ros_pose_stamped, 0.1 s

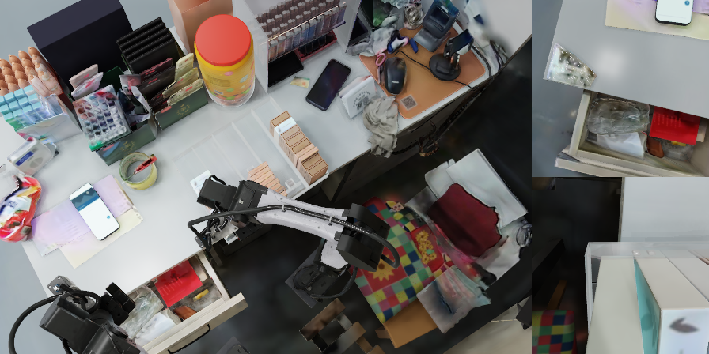R 233 -97 107, 11 10 -99, 98 -18 9, 23. L 276 245 298, 47 -2 -88, -1 -100 1, 92. Camera 3 46 1442, 19 -20 -96, -72 -70 1
right_pose: {position: {x: 0.2331, y: -0.0974, z: 0.1074}, orientation: {x: -0.764, y: -0.641, z: -0.073, w: 0.005}}
right_gripper: {position: 0.0225}
left_pose: {position: {x: 0.2760, y: 0.2454, z: 0.2977}, orientation: {x: 0.970, y: -0.005, z: 0.241, w: 0.008}}
left_gripper: {position: 0.0918}

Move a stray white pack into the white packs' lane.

right_pose: {position: {x: 0.2312, y: -0.0939, z: 0.1013}, orientation: {x: -0.772, y: -0.633, z: -0.036, w: -0.033}}
right_gripper: {position: 0.0000}
left_pose: {position: {x: 0.2761, y: 0.2454, z: 0.2980}, orientation: {x: 0.970, y: -0.005, z: 0.242, w: 0.008}}
